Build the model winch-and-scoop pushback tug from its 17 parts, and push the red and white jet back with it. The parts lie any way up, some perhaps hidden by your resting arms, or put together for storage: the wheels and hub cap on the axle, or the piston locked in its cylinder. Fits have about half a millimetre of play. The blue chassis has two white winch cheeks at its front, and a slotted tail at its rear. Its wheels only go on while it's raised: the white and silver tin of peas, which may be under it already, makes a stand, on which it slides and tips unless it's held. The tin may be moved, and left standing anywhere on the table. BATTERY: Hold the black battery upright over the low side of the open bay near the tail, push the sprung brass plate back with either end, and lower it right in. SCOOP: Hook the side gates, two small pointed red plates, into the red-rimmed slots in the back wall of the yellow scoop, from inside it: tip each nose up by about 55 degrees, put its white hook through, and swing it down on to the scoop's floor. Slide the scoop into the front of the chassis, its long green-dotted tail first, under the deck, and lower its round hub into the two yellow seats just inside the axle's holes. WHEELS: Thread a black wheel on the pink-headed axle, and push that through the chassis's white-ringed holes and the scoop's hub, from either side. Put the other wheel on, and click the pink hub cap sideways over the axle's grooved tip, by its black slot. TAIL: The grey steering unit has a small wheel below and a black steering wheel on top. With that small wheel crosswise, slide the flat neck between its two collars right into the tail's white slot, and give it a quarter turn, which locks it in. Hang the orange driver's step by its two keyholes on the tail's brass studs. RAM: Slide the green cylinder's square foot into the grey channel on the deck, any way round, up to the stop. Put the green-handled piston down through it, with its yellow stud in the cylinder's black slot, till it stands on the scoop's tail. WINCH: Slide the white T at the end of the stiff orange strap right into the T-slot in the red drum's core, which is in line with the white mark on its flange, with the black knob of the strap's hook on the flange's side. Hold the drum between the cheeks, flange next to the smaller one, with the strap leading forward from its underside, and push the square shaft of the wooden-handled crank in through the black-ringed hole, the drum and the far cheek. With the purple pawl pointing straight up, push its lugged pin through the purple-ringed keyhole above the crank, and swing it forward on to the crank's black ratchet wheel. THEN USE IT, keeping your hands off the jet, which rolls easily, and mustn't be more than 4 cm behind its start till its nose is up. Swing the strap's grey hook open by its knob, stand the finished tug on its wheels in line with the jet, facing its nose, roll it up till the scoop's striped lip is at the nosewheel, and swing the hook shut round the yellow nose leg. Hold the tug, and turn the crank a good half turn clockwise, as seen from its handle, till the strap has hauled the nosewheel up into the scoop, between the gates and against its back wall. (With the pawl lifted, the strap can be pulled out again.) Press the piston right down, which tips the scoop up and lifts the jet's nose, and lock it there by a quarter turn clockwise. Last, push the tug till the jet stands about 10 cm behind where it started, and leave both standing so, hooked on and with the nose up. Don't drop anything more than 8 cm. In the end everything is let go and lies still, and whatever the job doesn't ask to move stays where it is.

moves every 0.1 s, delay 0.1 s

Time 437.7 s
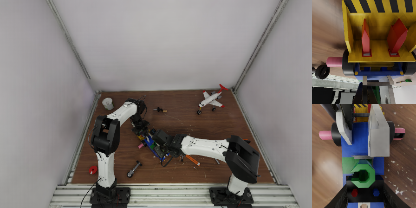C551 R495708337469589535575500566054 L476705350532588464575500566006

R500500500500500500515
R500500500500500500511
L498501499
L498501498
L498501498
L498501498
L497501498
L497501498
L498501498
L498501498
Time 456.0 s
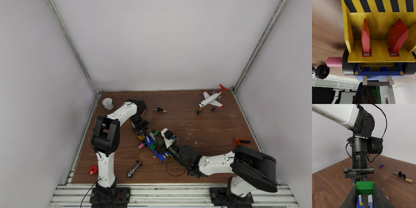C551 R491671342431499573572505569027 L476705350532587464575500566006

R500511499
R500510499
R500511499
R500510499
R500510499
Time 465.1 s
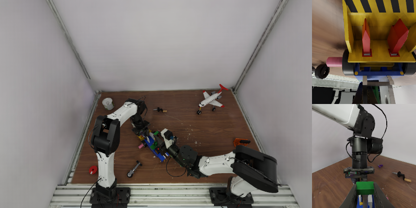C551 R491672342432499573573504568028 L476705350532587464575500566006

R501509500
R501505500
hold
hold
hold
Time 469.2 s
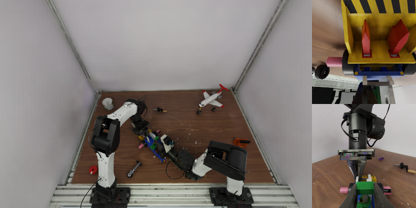C551 R491688343431500573573502569028 L476705350532587464575500566006

R500501500500500499516
R500501500500500500512
R499499498
R499498498
R499498498
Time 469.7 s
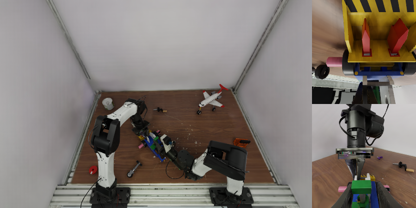C551 R491689343432502574574502568042 L476705350532587464575500566006

R499498499
R499498499
R499498499
R499497499
R500497499
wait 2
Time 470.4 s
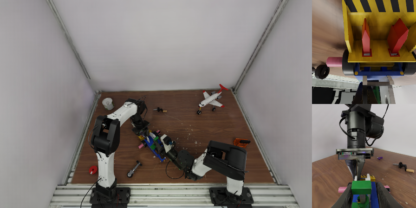C551 R491688343432501574574502568042 L476705350532587464575500566006

hold
R505500494
R510501489
R513501486
R510497489
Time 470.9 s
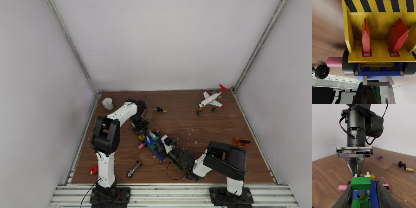C551 R492690342432502573573501568042 L476705350532587464575500566006

R508491491
R508489493501501503500
R509492491
R510493491
R510494492
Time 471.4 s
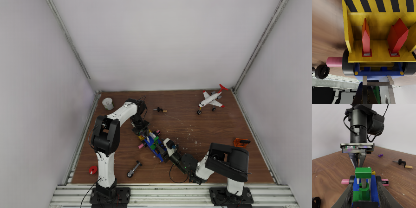C551 R495690338431502572572501569042 L476705350532587464575500566006

R510493492
R508493494
R506493496
R505493499
R504493499
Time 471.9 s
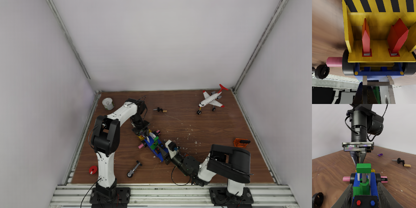C551 R497690336431502572572501569042 L476705350532587464575500566006

R504494499
R503495499
R502499499
hold
hold
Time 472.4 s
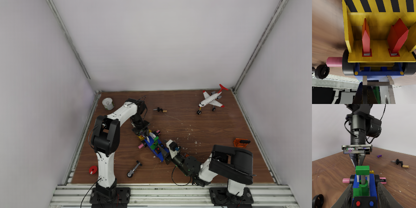C551 R498688336432501573573502568042 L476705350532587464575500566006

hold
hold
L500500500500500500514
L500500500500500500514
L500500500500500500512
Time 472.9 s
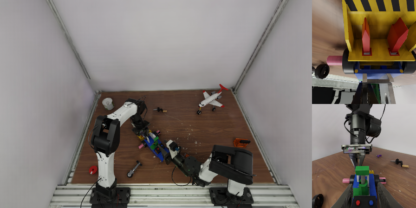C551 R498688336432501573573502568042 L477705350533587463575500567018

L498501502
L498502503
L498502503
L498502503
L498502503
L498502503
L499502503
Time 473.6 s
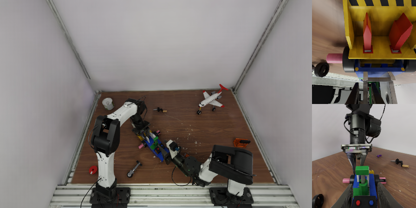C551 R498688336432501573573502568042 L477705349533587462575500566019

L499501503
L500501502
hold
hold
hold
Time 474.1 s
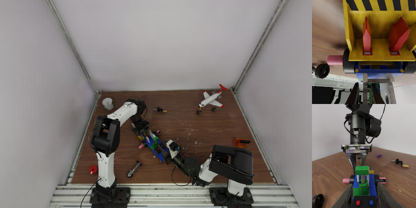C551 R498688336432501573573502568042 L476705350532587463575500566019

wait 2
L496489504
L492479509
L492474510
L491478506497500502500
L500495497495500502540
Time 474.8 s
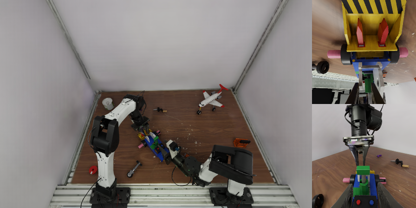C551 R498688336432501573573502568042 L476697355534589469575495566019

L506508491494501503540
L509517488494500504540
L510518488494500504533
L510518490495500503523
L508517494497499503507
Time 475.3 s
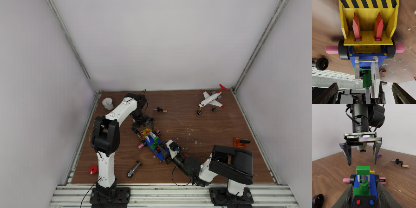C551 R498688336432501573573502568042 L478697354532589468575497566087

L507518495497499503500
L507517495497499503500
L507516495497499503500
L505516495497499502500
L502515495496499502500
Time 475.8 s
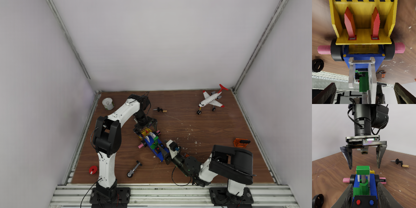C551 R498688336432501573573502568042 L482699353531590469575497566091

L501513495496499502500
L500511496496499502500
L500511495496499502500
L500511495496500502500
L500510495496500502500
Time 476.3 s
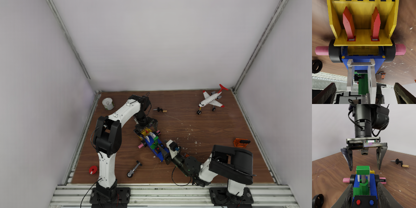C551 R498688336432501573573502568042 L482701353531589468575498566091

L500507497
L500503498
hold
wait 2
L503508497
L505515495500502500500
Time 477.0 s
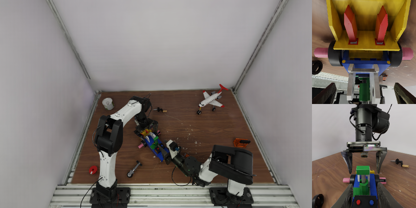C551 R498688336432501573573502568042 L482703352530589465575501566091

L507517494
L507515498
L507514500
L506512501502501499500
L505511501
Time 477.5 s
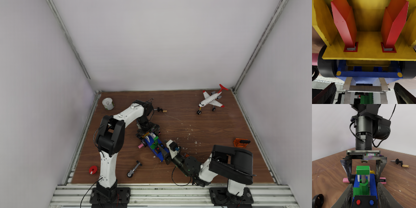C551 R498688336432501573573502568042 L484709349528589464576502565091

L505509501
L504509500
L504509500
L503509500
L503506501
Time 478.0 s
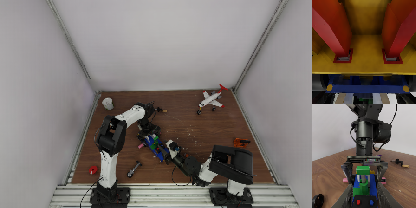C551 R498688336432501573573502568042 L485712348528589464577501564091

L502503502
L501502502
L501502502
L501502502500500499492
L500502502500500499492
L500502501500500499484
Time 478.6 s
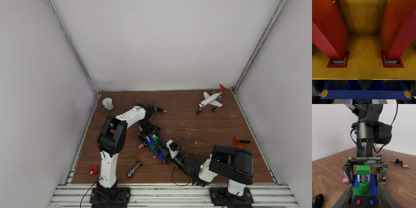C551 R498688336432501573573502568042 L486713348529589465577500564084

L499502501500500500484
L499501500500500500484
L499502501500500500484
L500502501500500500492
L500501501500500500492
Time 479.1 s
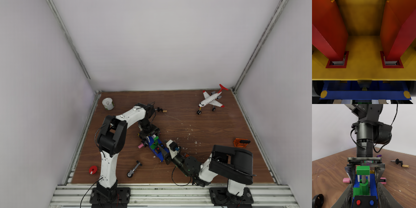C551 R498688336432501573573502568042 L486713348529589465577500564072

L500501500500500500492
hold
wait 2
R496502499493503500519 L500496502
R493505497486505500519 L499490504500499500490
R488508496475508501510 L495485516499493499490
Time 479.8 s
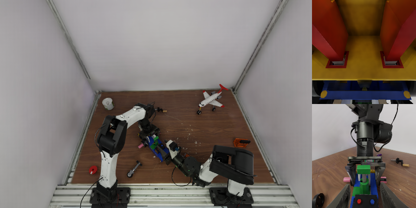C551 R497688334432504573573505568060 L486713348529589465577500564072

R485513497466512501500 L492480528498487498490
R486524498459514499500 L487479545498479496490
R488535496455515496500 L483478554498473495490
R493543495453515493500 L485477547497474495490
R495544492452516492500 L491476537496478495490
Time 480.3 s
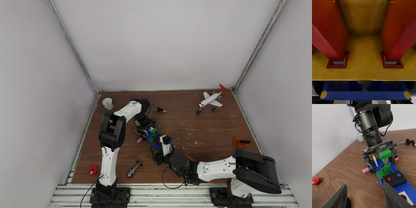C551 R487686332437526573577535553061 L481713363535589470564500577072

R497540489452515493500 L499477518496486495490
R496539486452514494500 L505477506497491495490
R497543484451514493500 L506477498497495494490
R497544483451514492500 L506477497497496494490
R498539484451514493500 L506477497497496494490
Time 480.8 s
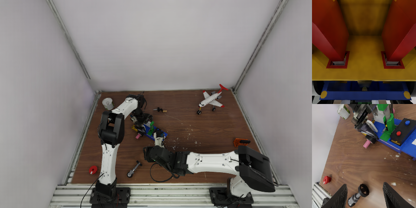C551 R480693329447563556582555516061 L478713370539589474554501584072

R497534482451514495500 L506477497497496494490
R496531481451513496500 L506478497498497494490
R494529479451513496500 L506480497498498495490
R493527478452513496500 L505483498500499496490
R492524478452512496500 L504487499501500497490
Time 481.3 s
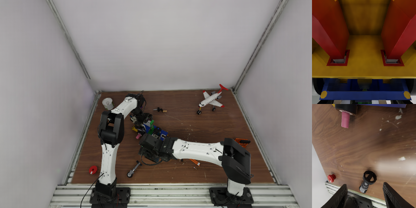C551 R473700325453586521581552472061 L478710370541587472551503586072

R495521479457511496500 L503491500
R497517481463509497500 L502492501
R502512484474506496500 L501492502
R503508488483503496500 L501493502
R504505493490502496500 L501493502
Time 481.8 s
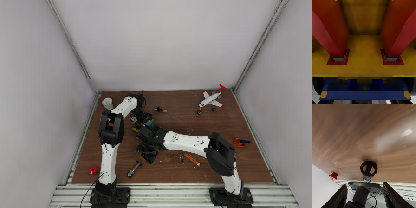C551 R469705320454588490576534445061 L479709369543586471551503586072

R504506497494501496500 L501495501
R505507499496501496500 L501497501
R505507500496501496500
R504507501497501497500
R504505501498501498500
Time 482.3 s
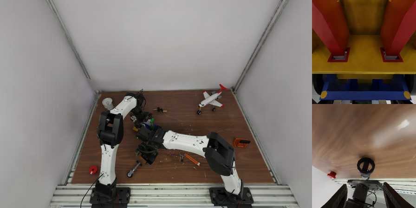C551 R470706319455588485576529442061 L479707370544586473551501586072

R502503501
hold
hold
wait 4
R495508499
R492515498
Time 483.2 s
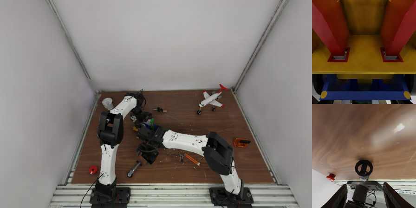C551 R471706319456589484576527441061 L479707370544586473551501586072

R490518498
R489517498
R490513497502499501500
R490511496
R491510496
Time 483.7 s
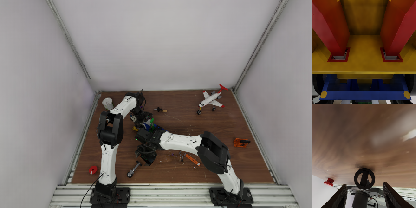C551 R468713319457589484576526441061 L479707370544586473551501586072

R492509497
R493509498
R493508498
R494507497
R495505497
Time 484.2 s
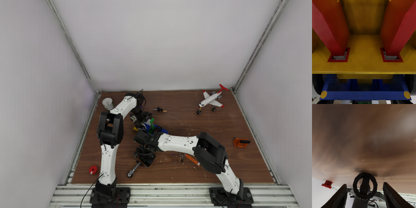C551 R466716319457589484576526441061 L479707370544586473551501586072

R496503497
R497502498
R498503498
R499503498501499500460
R500503499501499500460
